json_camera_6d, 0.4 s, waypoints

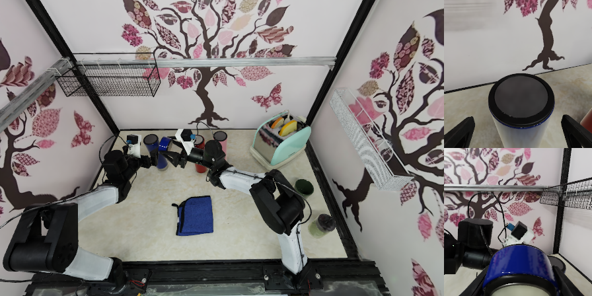R -203 -7 663, -95 -31 -2, 23 -75 63, 63. L -322 -3 794, 24 -61 75, 97 21 -13, 90. Camera 798, 0 -64 -77
{"right": {"position": [-0.203, -0.007, 0.663], "rotation": [0.208, -0.590, -0.780, 0.227, -0.747, 0.625], "gripper": 0.063}, "left": {"position": [-0.322, -0.003, 0.794], "rotation": [0.077, -0.760, -0.646, 0.968, 0.212, -0.134], "gripper": 0.090}}

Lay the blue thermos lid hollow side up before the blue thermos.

{"right": {"position": [-0.203, -0.007, 0.667], "rotation": [0.232, -0.586, -0.776, 0.261, -0.731, 0.630], "gripper": 0.022}, "left": {"position": [-0.306, 0.046, 0.706], "rotation": [-0.282, -0.828, -0.484, 0.865, -0.002, -0.502], "gripper": 0.091}}
